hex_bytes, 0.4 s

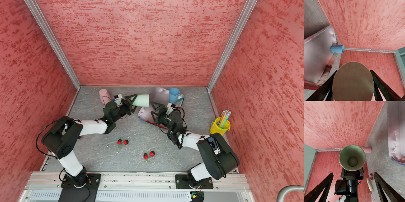R 12 677 500, -65 4 76, 1 100 -5, 93. L -91 675 559, 67 3 74, 2 -100 3, 69. Camera 895, 1 77 63, 100 -1 0

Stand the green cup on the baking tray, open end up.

8077F980580C80B7F801380E7F78007FB80A80E642
